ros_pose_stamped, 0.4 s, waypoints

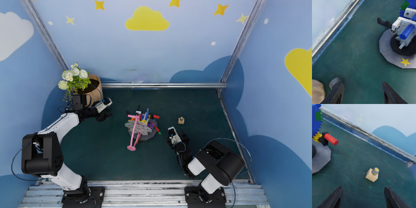R 307 -176 112, 98 8 -18, 15 -90 42, 60. L 425 231 166, 58 -56 -59, -79 -54 -27, 60. Camera -122 -54 889, 63 0 -77, 0 -100 0
right_pose: {position: {x: 0.3065, y: -0.1760, z: 0.1117}, orientation: {x: 0.742, y: 0.197, z: 0.631, w: 0.115}}
right_gripper: {position: 0.0599}
left_pose: {position: {x: 0.4251, y: 0.2313, z: 0.1663}, orientation: {x: 0.758, y: -0.468, z: 0.444, w: 0.094}}
left_gripper: {position: 0.0597}

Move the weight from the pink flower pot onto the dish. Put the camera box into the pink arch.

right_pose: {position: {x: 0.3614, y: -0.2191, z: 0.0581}, orientation: {x: 0.821, y: -0.017, z: 0.569, w: 0.034}}
right_gripper: {position: 0.0603}
left_pose: {position: {x: 0.4769, y: 0.2868, z: 0.1243}, orientation: {x: 0.924, y: -0.221, z: 0.305, w: 0.066}}
left_gripper: {position: 0.0599}
